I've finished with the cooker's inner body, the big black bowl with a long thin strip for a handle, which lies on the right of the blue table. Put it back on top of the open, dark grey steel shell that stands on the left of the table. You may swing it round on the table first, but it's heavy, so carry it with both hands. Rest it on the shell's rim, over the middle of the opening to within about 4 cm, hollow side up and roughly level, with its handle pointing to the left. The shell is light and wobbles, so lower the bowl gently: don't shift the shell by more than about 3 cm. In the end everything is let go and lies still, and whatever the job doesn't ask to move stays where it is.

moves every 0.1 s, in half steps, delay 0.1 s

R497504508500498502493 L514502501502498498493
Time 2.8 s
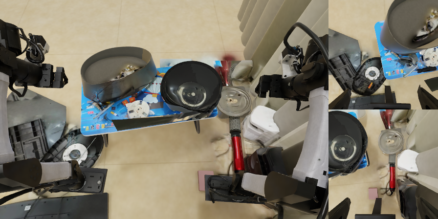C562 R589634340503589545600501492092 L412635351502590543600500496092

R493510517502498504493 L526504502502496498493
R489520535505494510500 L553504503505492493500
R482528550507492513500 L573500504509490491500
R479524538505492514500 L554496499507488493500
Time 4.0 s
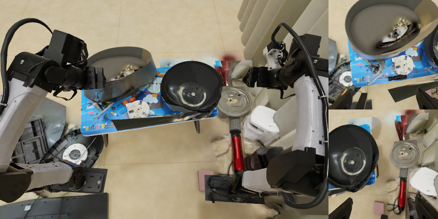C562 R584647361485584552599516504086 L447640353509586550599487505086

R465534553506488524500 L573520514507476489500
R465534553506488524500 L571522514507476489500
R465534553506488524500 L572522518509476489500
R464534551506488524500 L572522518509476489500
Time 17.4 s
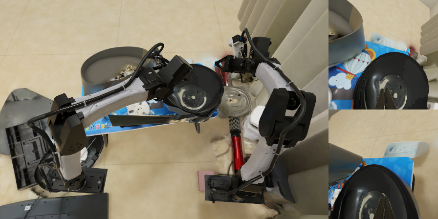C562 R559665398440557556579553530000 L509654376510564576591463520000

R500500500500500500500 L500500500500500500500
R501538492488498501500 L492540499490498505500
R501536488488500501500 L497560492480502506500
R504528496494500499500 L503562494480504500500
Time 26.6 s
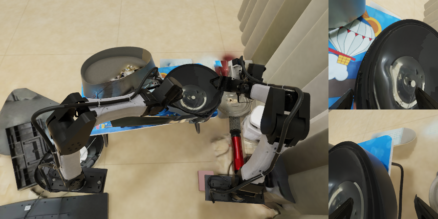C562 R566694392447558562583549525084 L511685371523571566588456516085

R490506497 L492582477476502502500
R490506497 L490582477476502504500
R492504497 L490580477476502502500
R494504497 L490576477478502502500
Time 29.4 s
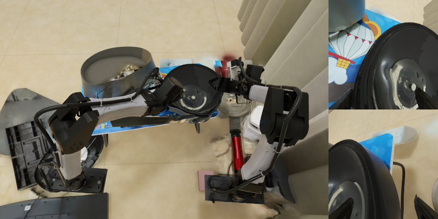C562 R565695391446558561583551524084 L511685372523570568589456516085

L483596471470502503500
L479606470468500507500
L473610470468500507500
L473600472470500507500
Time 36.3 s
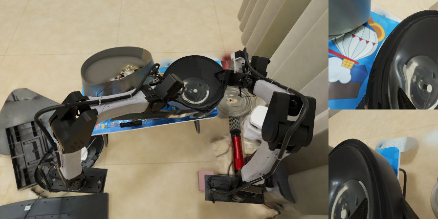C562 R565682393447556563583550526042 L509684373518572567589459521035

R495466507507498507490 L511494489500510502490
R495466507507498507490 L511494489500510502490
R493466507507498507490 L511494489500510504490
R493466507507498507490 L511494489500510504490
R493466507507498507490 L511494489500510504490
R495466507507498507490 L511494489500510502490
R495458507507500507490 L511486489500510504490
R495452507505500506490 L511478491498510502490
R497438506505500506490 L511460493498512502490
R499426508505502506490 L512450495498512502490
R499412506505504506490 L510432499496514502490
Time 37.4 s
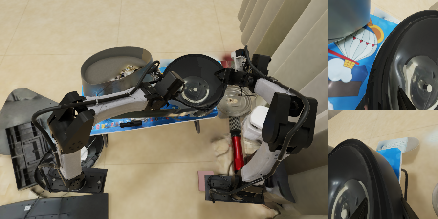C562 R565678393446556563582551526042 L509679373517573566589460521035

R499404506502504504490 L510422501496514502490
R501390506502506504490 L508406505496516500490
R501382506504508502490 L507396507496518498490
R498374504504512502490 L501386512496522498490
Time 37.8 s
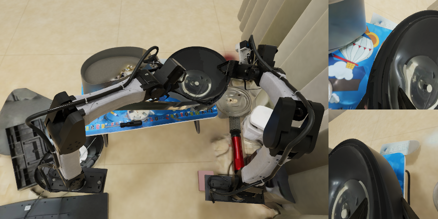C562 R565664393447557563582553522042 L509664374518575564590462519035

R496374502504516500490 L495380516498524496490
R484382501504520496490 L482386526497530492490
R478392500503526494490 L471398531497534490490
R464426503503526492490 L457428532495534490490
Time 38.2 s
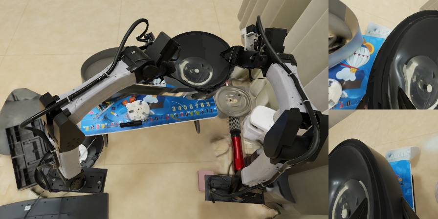C562 R562647392451557567583553516042 L505646378523575562591462513035

R450452506501524494490 L444450529497532492490
R449472509499520494490 L442466523497528492490
R441482511502518496490 L437474520497524494490
R437484512503516494490 L433478518499524494490
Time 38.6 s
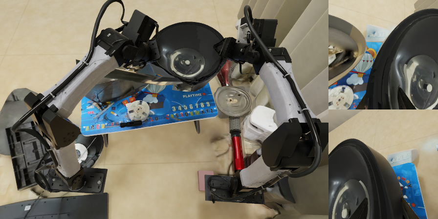C562 R552639392460558571586551506042 L492639384531577556592460504035

R437488514503514494490 L433480516501522494490
R433490516505514493490 L429484514503520492490
R431492518507512493490 L427488516503518492490
R432498522507512491490 L429492516503518494490
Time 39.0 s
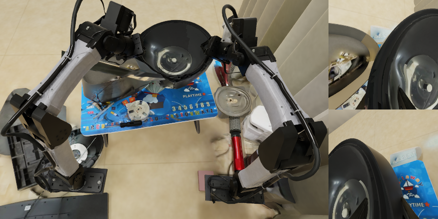C562 R539638391465559572586552500042 L479638387535577554592460498035

R432500528507512491490 L428494520501518492490
R427506535507510491490 L424498523501516492490
R425514537505510492490 L426502521501514494490
R421520537503508492490 L421506519499514494490
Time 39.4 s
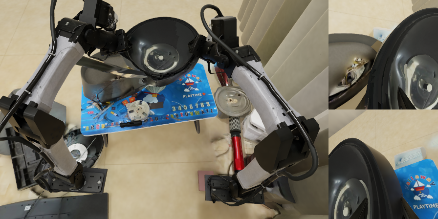C562 R527636391468558575586551496042 L467638391539576552591459492035

R421518537505510490490 L419504517499512494490
R425516537507510489490 L425502519501514494490
R427514539507512489490 L428500522503514492490
R429514540507514489490 L426500527503514492490
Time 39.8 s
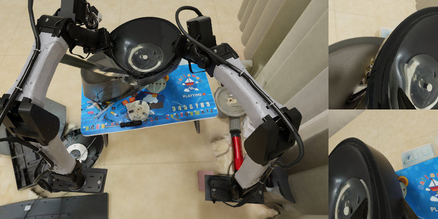C562 R514637392468559574585552496042 L454639393539577550591459491035

R433514542507516487490 L430498530503516492490
R435516542507516487490 L431502534505516492490
R436518544509518485490 L433506536505516490490
R440520543509518485490 L435506536505516490490
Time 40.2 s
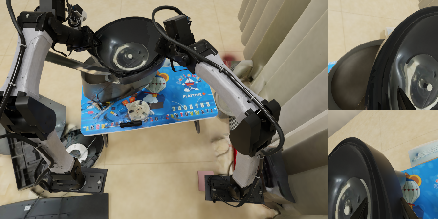C562 R499638394469560574585552494041 L440640396540578548591459490034

R440530543509518487490 L435514536505516490490
R440538543509518485490 L437524536505516490490
R447542541509516485490 L444528531503516490490
R467560539505516484490 L464548525499514488490
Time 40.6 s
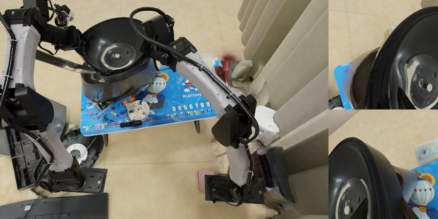C562 R485642396471562573585551490041 L425645400542579545590458488034

R487574537500514482490 L486564521497512486490
R505560534502512482490 L503552516499512484490
R511566533500512480490 L509560511495510484490
R511570531500510480490 L509562509495510484490
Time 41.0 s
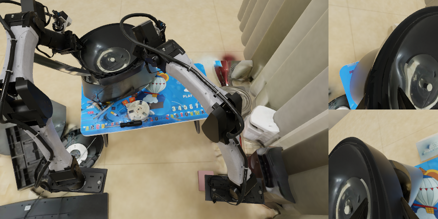C562 R481649397473565571586550488041 L422652401544579542589457489034

R513562531500510482490 L509552507495510486490
R513566531500510482490 L511554507493508487490
R511570531498510482490 L510558505493508487490
R511576529498510480490 L510564505491508487490
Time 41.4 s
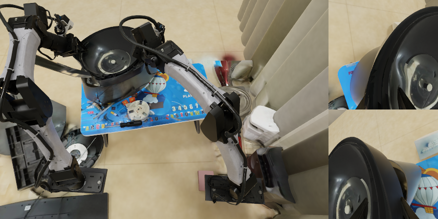C562 R481650398474566571586549487041 L422655402546579541588455488034

R509582529496508480490 L508568503489508487490
R509588529494508480490 L508572503487508489490
R507594530494508480490 L508574503487508489490
R509596529494508480490 L508576501485508491490
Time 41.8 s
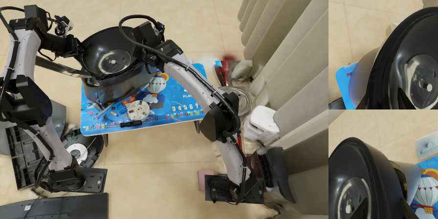C562 R481650398474566570587548487041 L422657403548578541587452488034

R508600527492508481490 L508578501485508491490
R508606527492508481490 L508580501485506493490
R508608527490508479490 L508584499483506493490
R508608527490508479490 L508580499483506493490
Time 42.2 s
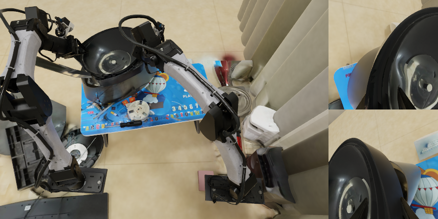C562 R481650398474566571587548486041 L422658403549577541586451489034

R508608527490508481490 L508578497484506495490
R508608525490508481490 L508578497484508495490
R508608525490508481490 L508578497484508495490
R508608525490508481490 L508576497484506495490
R508608525490508481490 L508576497484506495490
R508608525490508481490 L508578497484508495490
R508606525490508481490 L508578497484508495490
R508608525490508481490 L508578497484508495490
R508606523490508481490 L508578497484508495490
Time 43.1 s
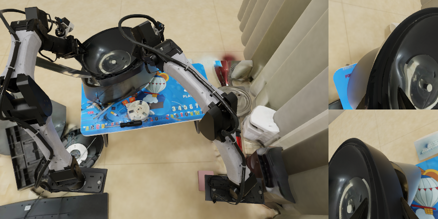C562 R481650399474566570587548487041 L422658403550577541586450489034

R508608523490508481490 L508576497484508495490
R508606523490508481490 L508576497484508495490
R508608523490508481490 L508576495484508495490
R500500500500500500490 L500500500500500500490
hold
R500504502
R500506502
R500504502500500500539 L500502500500500500540
R500504502500500500539 L500502500500500500540
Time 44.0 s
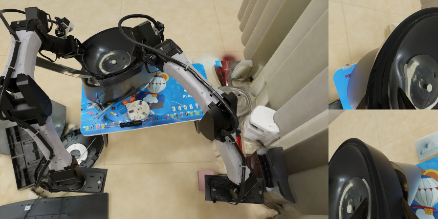C562 R481650399474566571586549487044 L422658403550577541586451488038

R504508500500500496531 L498500500498498498539
R520558496492500475500 L486500501496490496509
R526584498487500465500 L472482502495486494500
R536596497484500459500 L460466502493484495500
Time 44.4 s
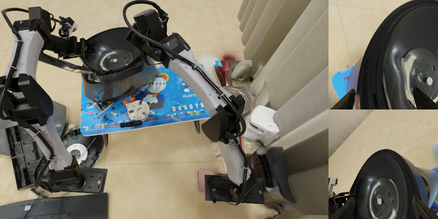C562 R479633398463554575575565490079 L424658402551577539586453480080

R553576481484500457500 L442436497499484494500
R569550468486500457500 L427424496505484493500
R582538453486500459500 L415424487509482493500
R586546448486500457500 L416424481513484493500
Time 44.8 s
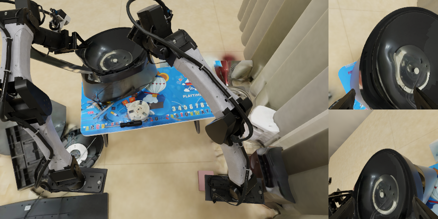C562 R484622392461553575574566491079 L418644399549576542587456479080

R571580460482500453500 L434440480511486491500
R552612477480500452500 L448448484511486491500
R532644501478500450500 L467464491507486489500
R521660514475500448500 L477466492503486490500
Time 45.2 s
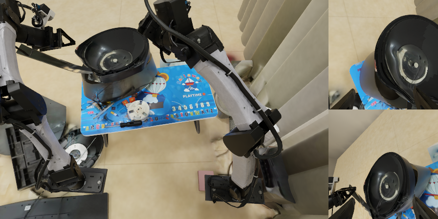C562 R492612383460550577573568493079 L411640396549574546587457476080

R518656521477502448500 L481470494501486490500
R518650521480502450500 L480476496501484490500
R518650521480502450500 L478478498501484490500
R518650521480502450500 L478480498499484490500
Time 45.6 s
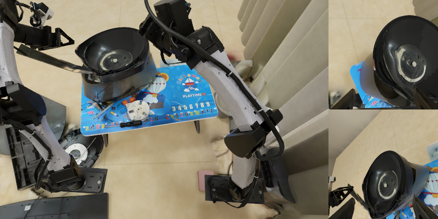C562 R492613383460551576573568492079 L412638396549574546587458475080

R518648521480502450500 L478482498499482488500
R520646520480502450500 L478482498499482488500
R518646521480502450500 L478482498497482488500
R518646521480502450500 L478484496497482488500
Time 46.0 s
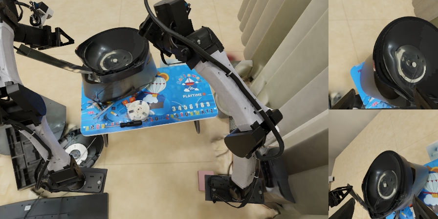C562 R492613383460551576573568492079 L412638396549573547587458474080

R518646521480502450500 L478484496497482488500
R518646521480502450500 L478484496497482488500
R518646521480502452500 L478484498497482488500
R500500500500500500500 L500500500500500500500
R500500500500500500500
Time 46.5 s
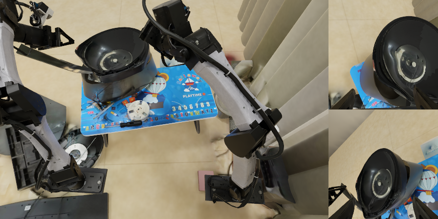C562 R493617382463556574576564490079 L412638396550573547587458474080

L492500501
R504522504499500490500 L488498501495490494500
R503532508499500486500 L486498499493486493500
R505534508499500484500 L484498501493486493500
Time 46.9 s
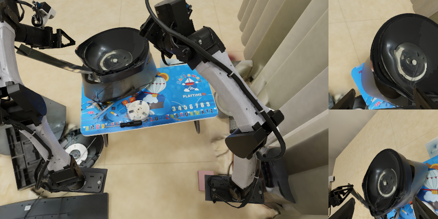C562 R492613382460553575572569490079 L413638396550574546586461468080

R505534508499498484500 L484498501493484493500
R505534508499498484500 L484498503495484492500
R505534508499498484500 L484496503495484492500
R505534508498500482500 L484498503493484493500
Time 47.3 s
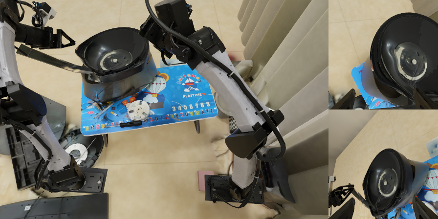C562 R492613382460553575572569490079 L413638396550574546586462468080

R507534507498500482500 L484498501493484493500
R507534509499500484500 L486498501493484493500
R507532507499500484500 L486498501493484491500
R507534507499500484500 L486498501493484491500
R505534508499500484500 L486498501493484491500
R507534507499500484500 L486498501493484491500
R507534507499500484500 L486498501493484491500
R507534507499500484500 L486498501493486491500
R507534507499500484500 L490498501493488493500
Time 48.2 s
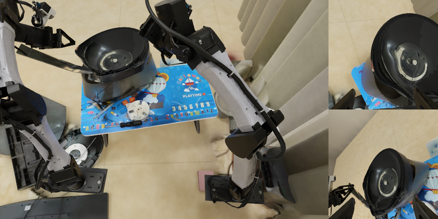C562 R492613382460553575572569490079 L413638396550574546587460470080

R507534507499500484500 L492498501495490494500
R507530507499500486500 L492498501497492494500
R505522508499502488500 L492498501497492494500
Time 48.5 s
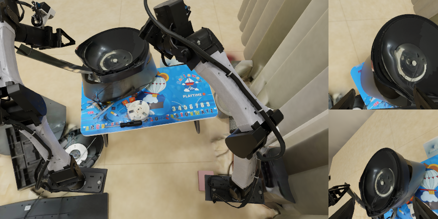C562 R492615382461554574574566490079 L413638396550574546587460471080

done
